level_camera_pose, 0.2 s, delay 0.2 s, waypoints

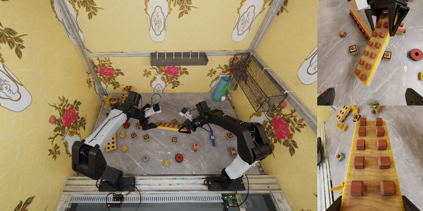R 137 745 435, -79 61 -2, 37 51 78, 63. L -34 642 438, 71 68 18, 15 11 -98, 88. Camera 882, -1 76 65, 100 2 0
R534686359421561498537551578063 L491661359571568518515511402088

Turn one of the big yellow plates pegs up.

R527686356413548487514548587022 L489670357576562481498473404088
